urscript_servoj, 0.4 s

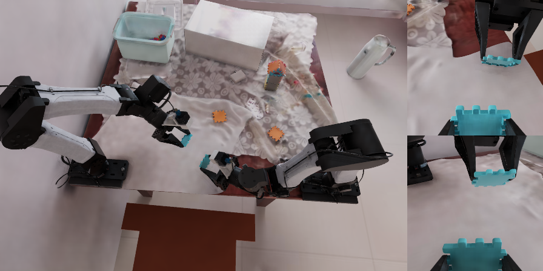R joints 100 109 30 58 36 11, 25 21 63, 44 85 -29, 89 -46 1, 50. L joints -50 76 38 -21 44 45, 95 106 99, -29 -72 -63, -94 33 5, 50. Camera -247 24 819, 45 2 -89, 7 -100 1
servoj([1.7485, 1.9028, 0.5267, 1.0127, 0.6205, 0.1993]) # right
rq_move(120) # right
servoj([-0.8723, 1.3288, 0.6590, -0.3691, 0.7593, 0.7926]) # left
rq_move(120) # left

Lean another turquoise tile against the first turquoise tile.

servoj([1.7300, 1.9557, 0.5449, 1.0377, 0.5995, 0.2031]) # right
rq_move(139) # right
servoj([-0.8620, 1.5685, 0.4336, 0.4705, 1.0622, 0.6731]) # left
rq_move(137) # left
